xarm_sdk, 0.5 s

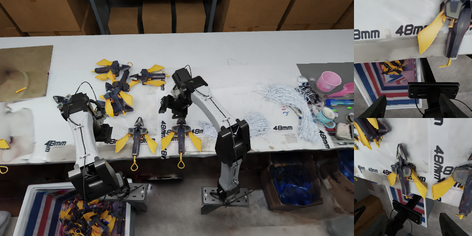R 311 47 184, -5 53 -84, -3 -84 -53, 70. L 175 317 172, -1 -1 -100, 2 -100 1, 70. Camera -154 -6 969, 49 1 -87, 4 -100 1
right.set_servo_cartesian([310.7, 47.1, 184.4, -147.7, 3.2, -0.1])
right.set_gripper_position(641)
left.set_servo_cartesian([174.8, 316.9, 171.7, 179.7, 0.7, 1.4])
left.set_gripper_position(644)

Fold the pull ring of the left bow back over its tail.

right.set_servo_cartesian([322.4, 35.1, 200.5, -150.2, 0.5, -0.2])
right.set_gripper_position(649)
left.set_servo_cartesian([174.9, 316.8, 171.7, 179.6, 0.6, 1.4])
left.set_gripper_position(648)
